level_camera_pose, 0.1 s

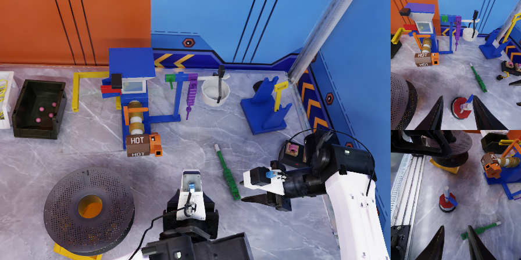R 206 628 220, -74 67 5, -2 -10 99, 35. L 71 595 194, 4 51 86, 100 -10 1, 45. Camera 847, 12 85 51, 99 -14 0
R551657305426567505498490599035 L518649299504551586600490501045

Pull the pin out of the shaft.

R551657301424565498497500600036 L522650293497538593600497505044
